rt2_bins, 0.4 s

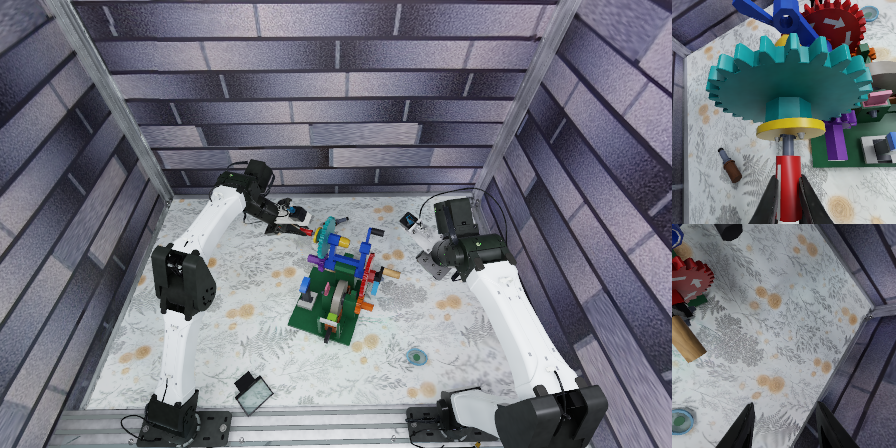R 316 -276 257, 55 -3 -83, 58 -71 41, 46. L 436 46 200, -6 -76 -64, -89 33 -32, 16. Camera -115 -36 903, 63 -1 -78, -2 -100 0

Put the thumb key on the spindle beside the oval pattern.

0 128 128 128 128 128 128 130 135 120 130 128 121 131 255
